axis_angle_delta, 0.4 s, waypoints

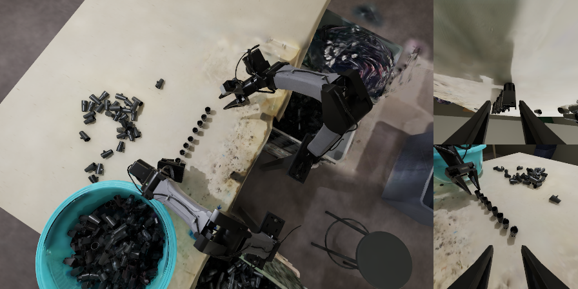R 413 -201 110, 54 67 -51, 78 -63 -1, 46. L 457 102 46, 7 -46 -89, 96 27 -6, 47. Camera 288 80 848, 9 -15 -98, -87 -50 0

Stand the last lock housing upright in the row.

right position: 0.0 0.0 0.0; rotation: -0.16 0.23 0.96 0.1
left position: 0.6 0.3 2.5; rotation: 0.05 -1.00 -0.03 2.9; gripper: 4.7
